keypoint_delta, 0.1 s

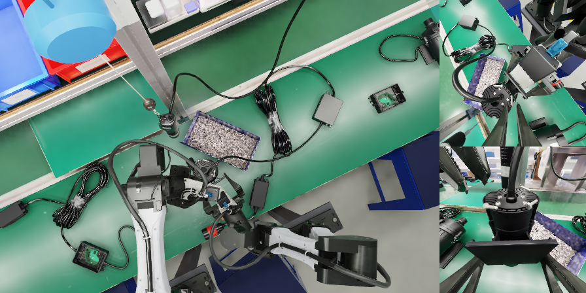R -14 973 -22, -50 29 81, 85 -1 53, 80. L -54 877 -17, 56 83 4, -11 13 -99, 12. Camera 1087, 0 100 10, 100 0 0

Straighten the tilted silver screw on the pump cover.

R500500500505500503495500497 L500501502499500495500499504
